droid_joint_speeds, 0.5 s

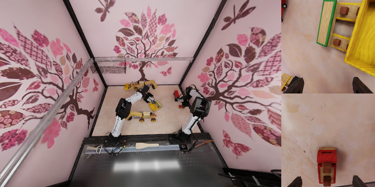R joints -21 113 88 -65 1 -100, 342 -441 69, 0 -1 -100, 98 -20 0, 67. L joints -35 126 103 -33 23 100, 411 -71 100, 19 -61 -77, -53 59 -61, 65. Camera -140 80 871, 64 -3 -77, -4 -100 0

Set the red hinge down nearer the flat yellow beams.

[0.00, 0.06, -0.19, 0.24, 0.00, 0.00, 0.27, 0.00, 0.00, 0.00, 0.00, 0.00, 0.00, 0.30]
